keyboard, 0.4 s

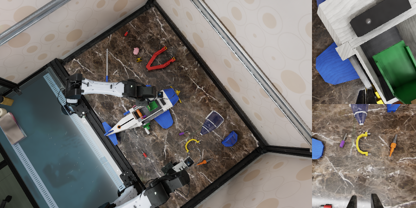R 110 1089 -129, 39 85 35, 65 0 -76, 17. L -54 1234 219, 25 97 0, 3 -1 -100, 2. Camera 1346, 0 99 15, 100 0 0

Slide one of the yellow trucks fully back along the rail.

R> x1 L> a10 r1 s6 x1
